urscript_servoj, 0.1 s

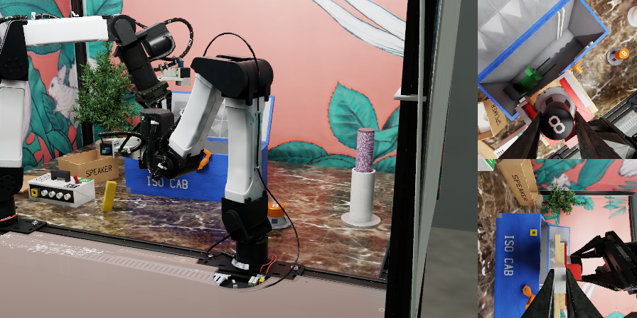R joints 74 87 28 63 41 -91, 216 31 183, 85 53 -1, 0 2 100, 15. L joints -49 97 101 -69 -2 -8, 281 29 225, 30 -26 -92, -61 -79 3, 48. Camera -973 -642 518, 90 34 -27, 35 -94 0
servoj([1.2843, 1.5202, 0.4943, 1.0927, 0.7092, -1.5813]) # right
rq_move(214) # right
servoj([-0.8614, 1.7008, 1.7593, -1.2054, -0.0398, -0.1393]) # left
rq_move(124) # left

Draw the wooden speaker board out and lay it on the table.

servoj([1.2844, 1.5201, 0.4947, 1.0912, 0.7100, -1.5809]) # right
rq_move(255) # right
servoj([-0.8599, 1.6987, 1.7576, -1.2058, -0.0395, -0.1386]) # left
rq_move(245) # left
